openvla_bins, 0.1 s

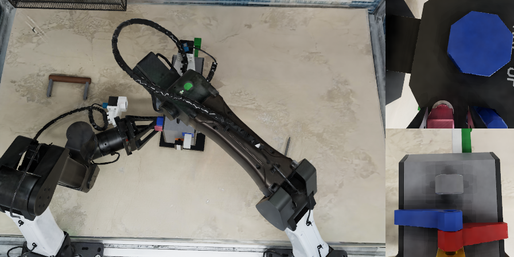R -20 -85 871, 5 -20 98, 99 11 -3, 76. L -98 -8 938, 92 -35 20, 2 -45 -89, 36. Camera 1002, 1 -30 -95

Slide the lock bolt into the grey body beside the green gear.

128 128 128 128 128 128 95 126 129 128 128 128 128 100
